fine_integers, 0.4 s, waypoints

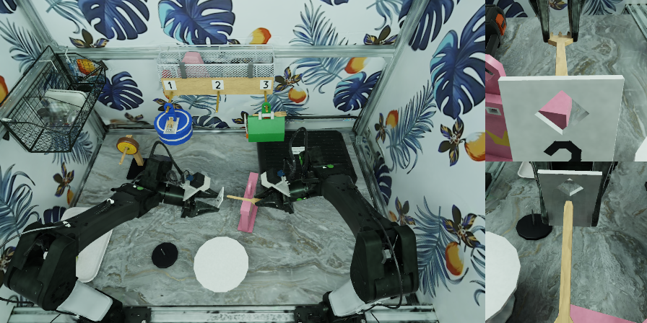R 280 -108 212, -3 92 -39, 100 4 2, 20. L 281 23 199, -1 -94 -35, -100 2 -1, 42. Camera -127 -58 898, 63 0 -78, -1 -100 0
28031,-10847,21215,-14619,-15363,-9834,2020,28057,2280,19872,14469,-14883,10187,4155

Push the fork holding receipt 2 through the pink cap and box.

27799,-9940,21849,-15200,-15653,-9777,915,28054,2277,19873,14468,-14884,10187,3046
